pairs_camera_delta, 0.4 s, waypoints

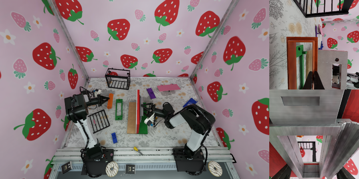R 57 140 811, -96 -23 18, 1 -62 -78, 72. L -232 81 951, 88 -15 44, 27 -60 -75, 2. Camera 878, 0 -62 -78

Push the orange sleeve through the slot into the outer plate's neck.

R: grip=-41 | L: position x=+120 y=+3 z=-76 rotation rx=-0.3 ry=+3.5 rz=-2.5 grip=-2
